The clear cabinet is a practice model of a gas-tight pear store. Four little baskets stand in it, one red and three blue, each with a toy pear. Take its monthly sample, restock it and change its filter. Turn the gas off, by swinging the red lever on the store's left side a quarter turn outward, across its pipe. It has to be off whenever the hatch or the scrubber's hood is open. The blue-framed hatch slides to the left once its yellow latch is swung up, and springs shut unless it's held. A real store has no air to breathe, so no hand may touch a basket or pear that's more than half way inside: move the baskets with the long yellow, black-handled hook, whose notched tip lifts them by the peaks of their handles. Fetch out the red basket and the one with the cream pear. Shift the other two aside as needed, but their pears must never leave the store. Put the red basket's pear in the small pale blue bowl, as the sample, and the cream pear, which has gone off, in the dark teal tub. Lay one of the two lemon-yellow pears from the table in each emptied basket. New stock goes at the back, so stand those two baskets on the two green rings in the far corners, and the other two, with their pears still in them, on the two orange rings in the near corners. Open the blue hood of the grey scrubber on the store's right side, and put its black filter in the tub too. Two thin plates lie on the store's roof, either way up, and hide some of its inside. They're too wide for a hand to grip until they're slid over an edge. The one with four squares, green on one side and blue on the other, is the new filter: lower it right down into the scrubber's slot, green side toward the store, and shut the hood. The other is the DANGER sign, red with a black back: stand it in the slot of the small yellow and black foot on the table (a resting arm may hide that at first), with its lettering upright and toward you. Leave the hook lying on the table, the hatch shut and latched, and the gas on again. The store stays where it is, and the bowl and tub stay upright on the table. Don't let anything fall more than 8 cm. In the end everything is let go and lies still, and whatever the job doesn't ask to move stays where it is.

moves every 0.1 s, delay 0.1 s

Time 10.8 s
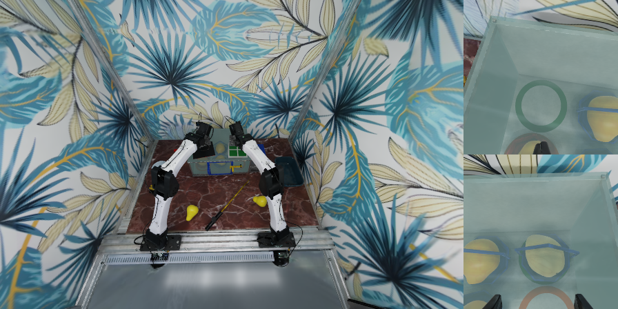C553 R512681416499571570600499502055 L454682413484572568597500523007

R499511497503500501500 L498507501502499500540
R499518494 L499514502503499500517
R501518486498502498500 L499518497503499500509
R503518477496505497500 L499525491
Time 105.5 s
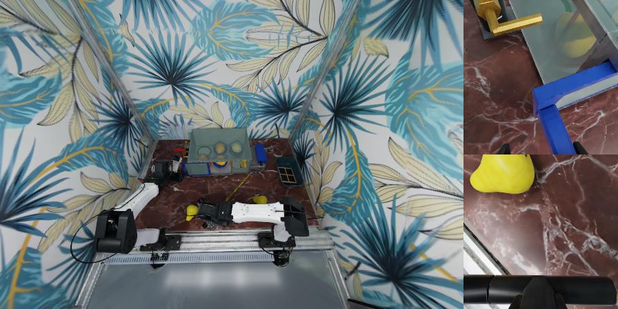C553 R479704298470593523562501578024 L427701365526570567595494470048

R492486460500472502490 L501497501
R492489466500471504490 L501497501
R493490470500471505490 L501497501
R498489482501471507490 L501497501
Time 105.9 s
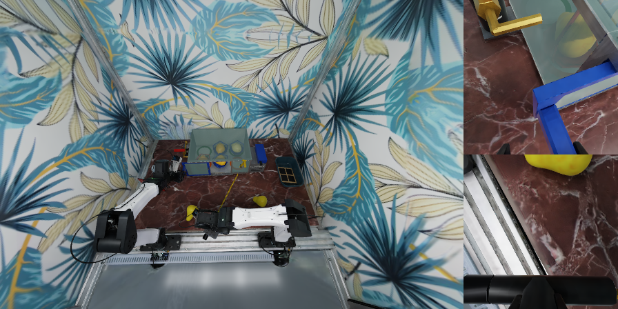C553 R478703287469594513540500592024 L427701365526570567595494470048

R500486492501471508490 L501497501
R508485509501472509490 L501497501
R513485521501473509490 L501497501
R513487523501476509490 L501498501
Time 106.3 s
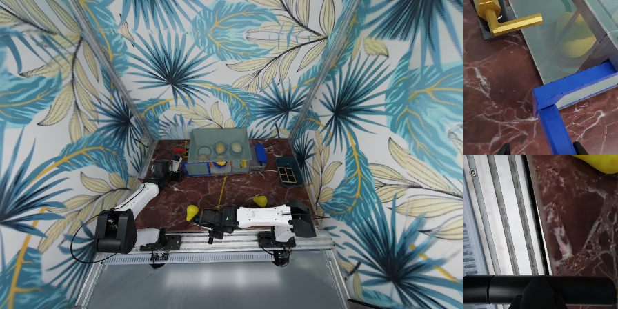C553 R482704286467594503515502599024 L427701365526570567595494470048

R514488523501478507490 L501497501
R513489521500480506490 L501498501
R514490519500482505490 L501498501
R513490514500485504490 L501498501
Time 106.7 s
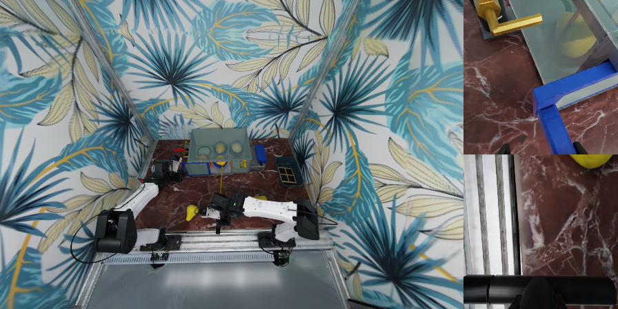C553 R488704297465594498501502600024 L427701365526570567595494470048

R506489510500489504490 L501498501
R500488509499493504490 L501497501
R496487509499495504490 L501497501
R493487510499497504490 L501498501
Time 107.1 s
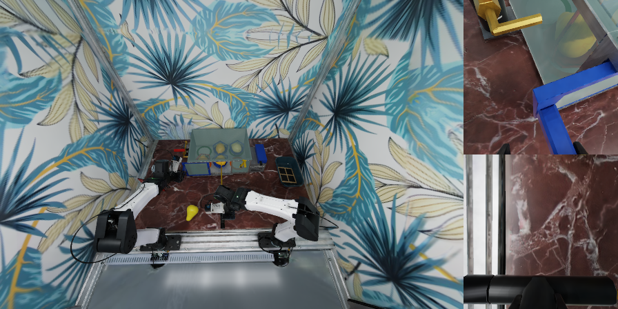C553 R492705303467594496494503600024 L427701365526570567595494470048

R491487509500498505490 L501498501
R491487506500498505490 L501498501
R492487505500498505490 L501497501
R490487504499498505490 L501498501
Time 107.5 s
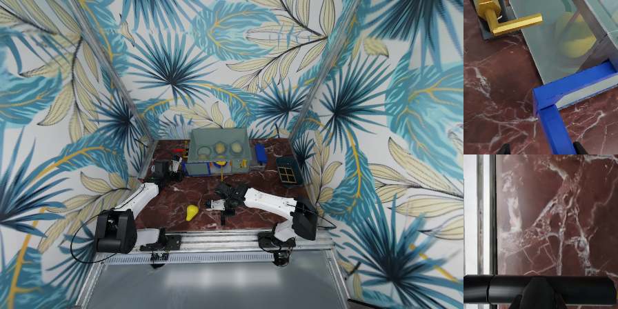C553 R492705306467594496494503600024 L427701365526570567595494470048

R490487506501499505490 L501498501
R490487507503500505490 L501498501
R490487506503500505490 L501498501
R490487506503500505490 L501498501
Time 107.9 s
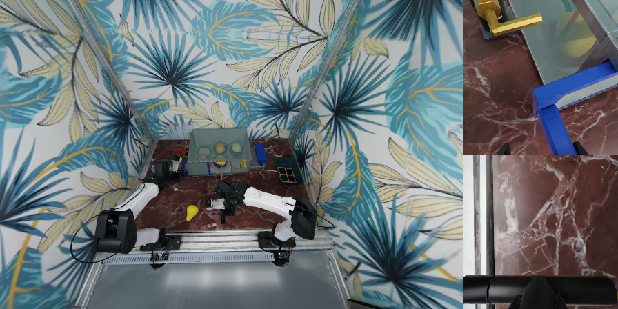C553 R492705307467594496494503600024 L427701365526570567595494470048

R490487506503500505490 L501498501
R490487506503500505490 L501498501
R490487505503500505490 L501498501
R490487505503500505490 L501498501
R490487505502500505490 L501498501
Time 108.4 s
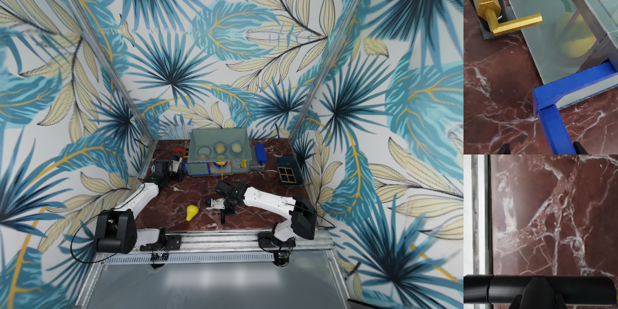C553 R492705307468595496494502600024 L427701365526570567595494470048

R489486505502500505490 L501498501
R489486505502500505490 L501498501
R490487504502500505490 L501498501
R491487504502500505490 L501498501
R491488504502500505490
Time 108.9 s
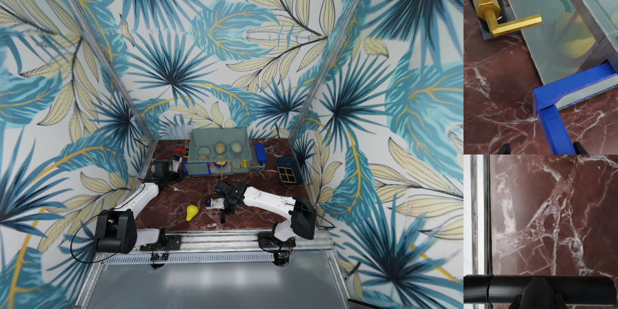C553 R492704307467594496494502600024 L428701365526570567595494470048

R491488504502500505490
R491488503502500505490
R491488504502500505490
R491488504502500505490
R491488504502500505490
R491488504502500505490
R491488504502500505490
R491488503502500505490
R493490502502500504490
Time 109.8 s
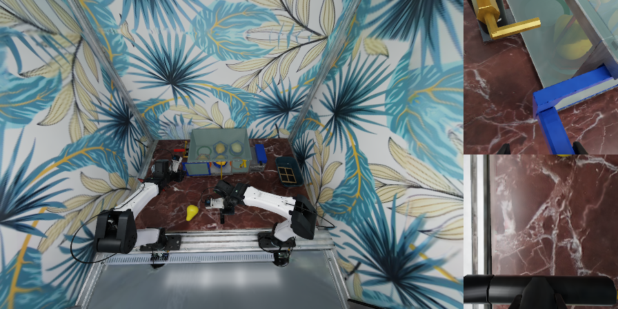C553 R491703308466594497494501600024 L428701365526569567595494469048

R496493501501500503490
R498495500
R498495500
R498495500
R498495500
R498495500
R498495500
R498495500
R498495500
R498496499
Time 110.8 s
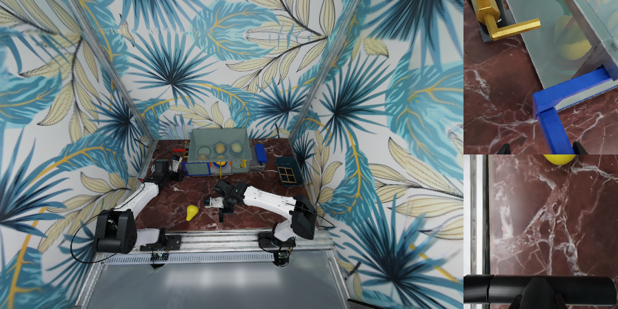C553 R490702308465594498494500600024 L428701365526569567595494469048

R499496499
R499498499
hold
hold
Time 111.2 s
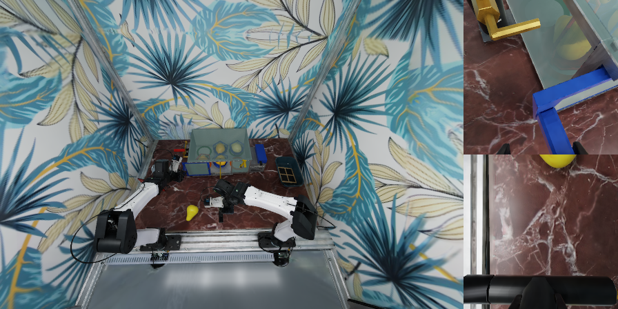C553 R490702309464593498494499600024 L428701365526569567595494469048

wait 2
R500498501498498500490
R501497503496497500490
R501497508496497500490
R503501511496497498490
R504505510496497496490
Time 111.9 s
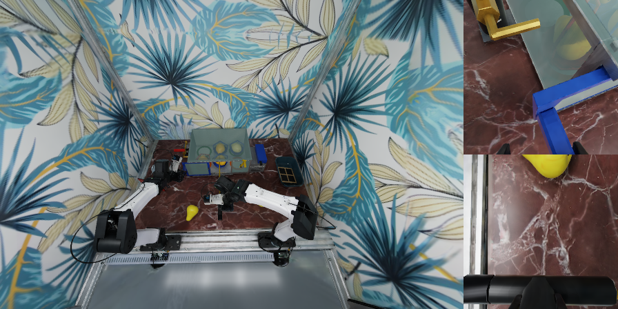C553 R488698312460592498494499600024 L428701365526569567595494469048

R504507509496497495490
R505505507496497496490
R504503506496498496490
R506501504498499495490
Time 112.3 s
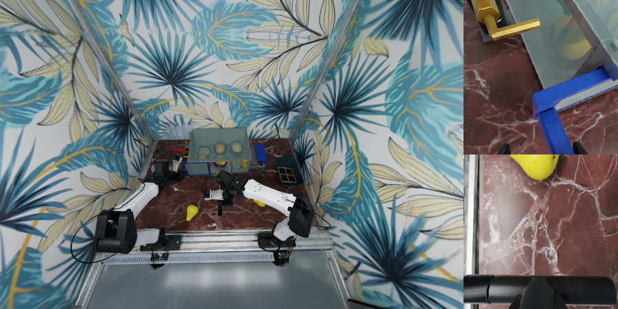C553 R488697316460592497494500600024 L428701365526569567595494469048

R506499503500499494490
R507490499503499496490
R508482497506500497490
R506477500508501498490
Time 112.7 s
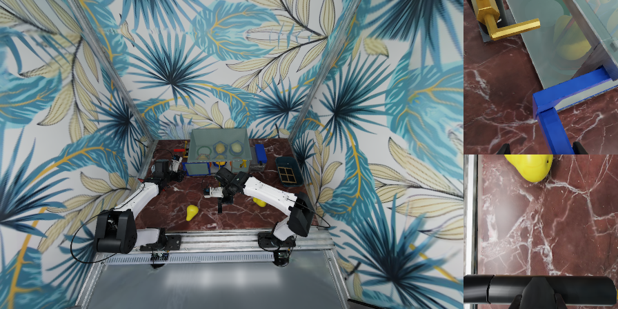C553 R489693318461592498494499600024 L428701365526569567595494469048

R503471505510502499490
R500478507509502500490
R502489507506502498490
R502498506505501498490
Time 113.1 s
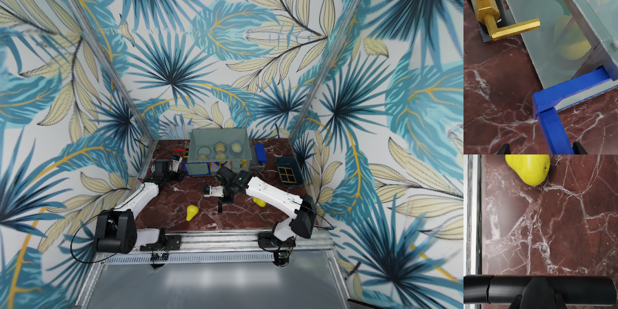C553 R489687317461592502495496600024 L428701365526569567595494469048

R501501505503500498490
R500504504502500498490
R500506503501500498490
R500508503500500497490
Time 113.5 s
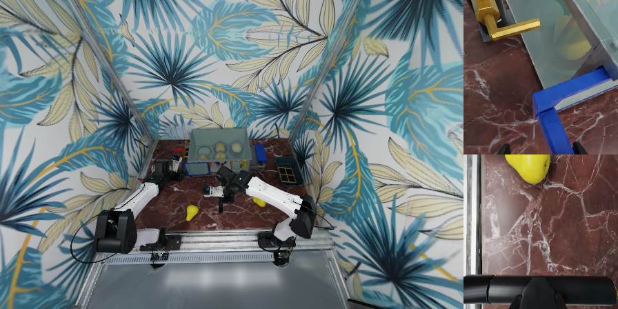C553 R489687317461592502495496600024 L428701365526569567595494469048

R500508503
R500507503
R500507503
R500507503
R500507503
R500507503
R500506503
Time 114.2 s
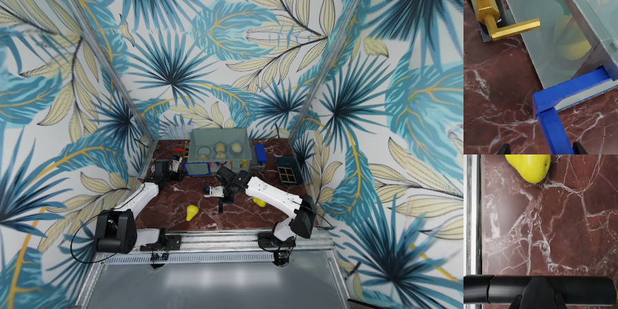C553 R489688317462592501495496600024 L428701365526569567595494469048

R501503503
R501500502
hold
hold
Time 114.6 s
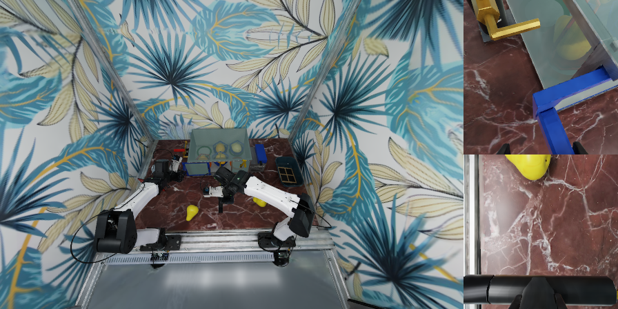C553 R489689317463593501495497600024 L428701365526569567595494469048

hold
R491498507504505501490 L501501500
R482497512507511502490 L502501500
R473497513506519502490 L502500500
R468497513505524503490
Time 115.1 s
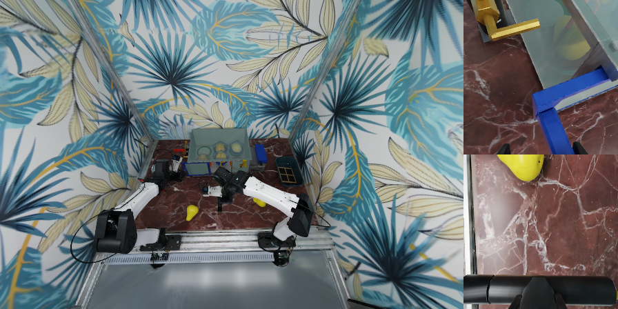C553 R487689318464593506499494600024 L428701365526569567595494469048

R467497515503528503490
R470497519503529503490
R476498522502530501490
R482501523502530499490
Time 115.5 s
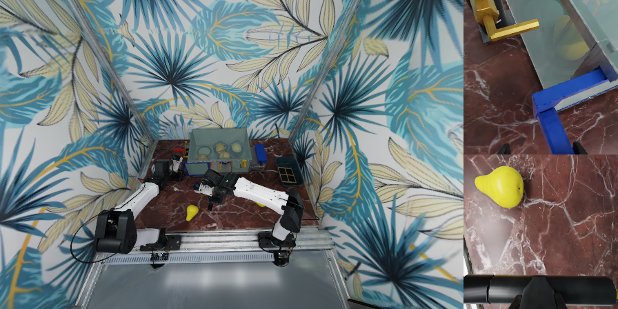C553 R477689321466593514521493598024 L428701365526569567595495469048

R485501528502530498490
R489502530502529497490
R495502524502522497490
R501503523502520497490
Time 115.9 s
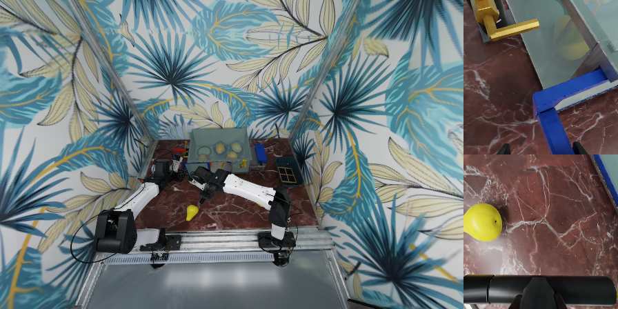C553 R469689328470593522545493589024 L428701365526569567595494470048

R504503521502518497490
R503502522502516497490
R504503522502515497490
R506504519502512496490
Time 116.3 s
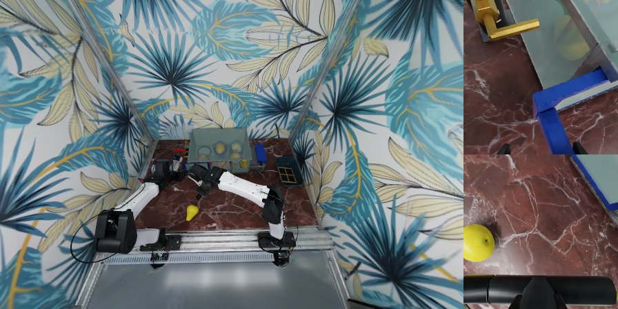C553 R466688333473593526556493582024 L428701365526569567595494470048

R505506511501508497490
R503507505500505498490
R502508501499503500490
R499509500498501501490
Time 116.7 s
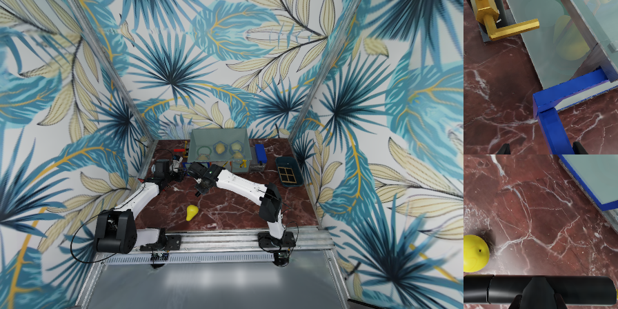C553 R466688335474593527561494579024 L428701365526569567595494470048

R498510499
R499511499
R502511500
R503511501
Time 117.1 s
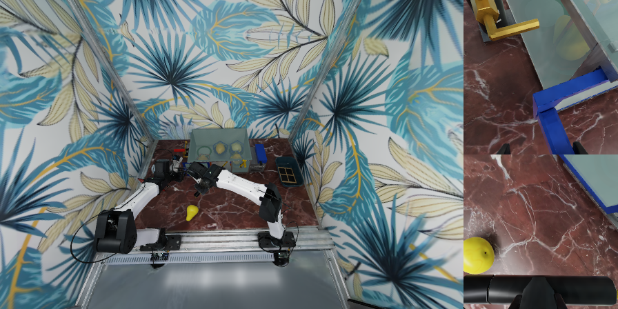C553 R465688335472592526561496579024 L428701365526569567595494470048

R503511501
R503511501
R504510501
R503510501
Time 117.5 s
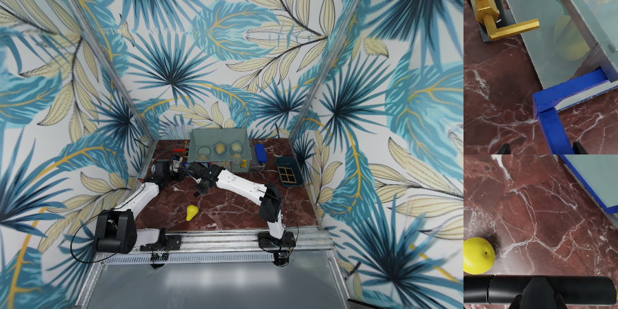C553 R464688335471592526561496579024 L428701365526569567595494470048

R504511501
R504510501
R504511501
R504510501
R504510501
R504510501
R504516501498502500490
R505521502498503501490
R505519502498502502490
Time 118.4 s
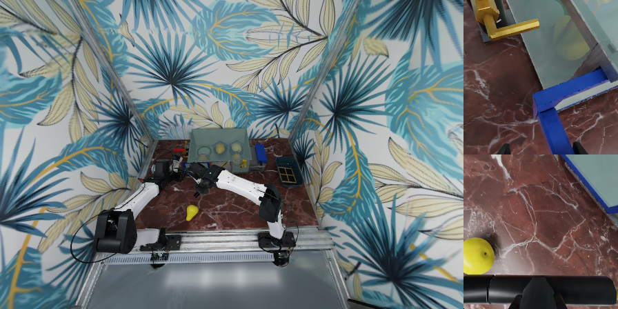C553 R465691335472593525561497579024 L428701365526569567595494470048

R503508502500502504490
R499502503501501505490
R499501501500500504490
R500501500500500503490
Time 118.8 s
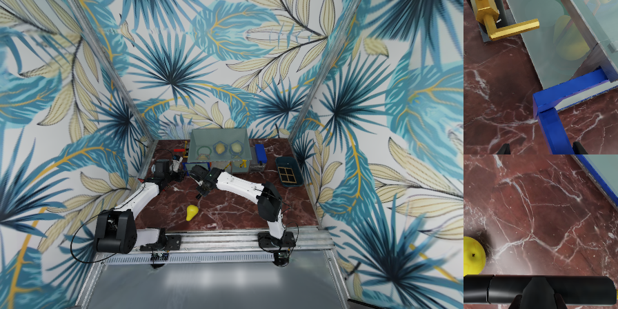C553 R466698335473593524562498578024 L428701365526569567595494470048

R500502499
R501504498
R501505498498500501490
R500505498
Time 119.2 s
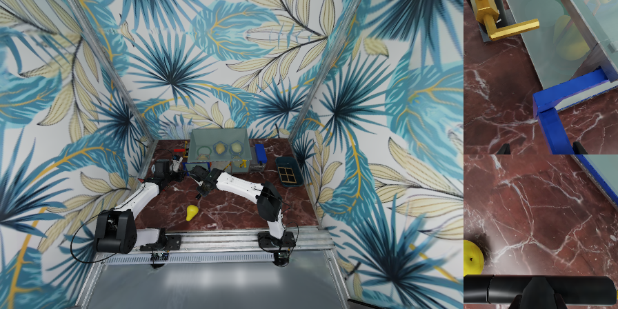C553 R465699336472593525562498578024 L428701365526569567595494470048

R500504498
R501504498
R502505497
R503505497
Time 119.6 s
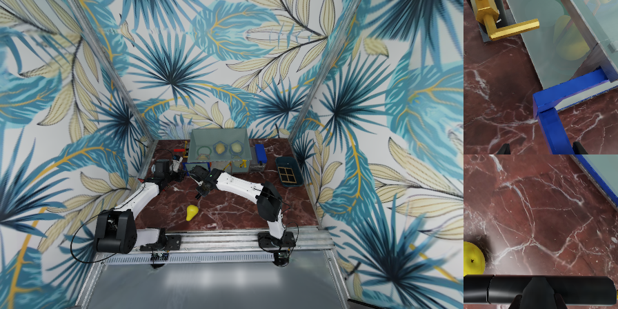C553 R465699336471593525562498578024 L428701365526569567595494470048

R503505497
R503504497
R502504497
R502504497
R503504497
R503504497
R503504497
R503504497
R503504497
